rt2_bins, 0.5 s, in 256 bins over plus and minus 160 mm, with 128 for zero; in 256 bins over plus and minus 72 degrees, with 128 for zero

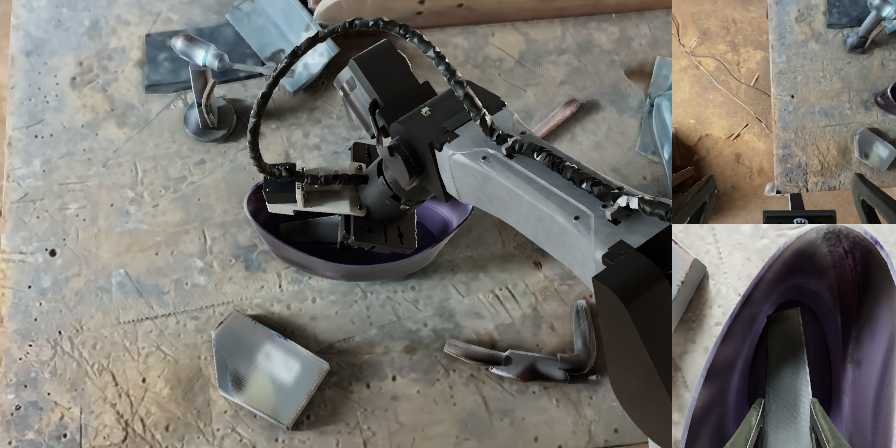R 351 -18 55, 6 39 -92, 100 -8 3, 32. L 278 330 298, 45 0 -89, 0 -100 0, 93. Camera 2 1 859, 40 -1 -92, -7 -100 -2

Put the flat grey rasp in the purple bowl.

0 128 129 128 128 128 128 255 128 128 128 128 128 128 0
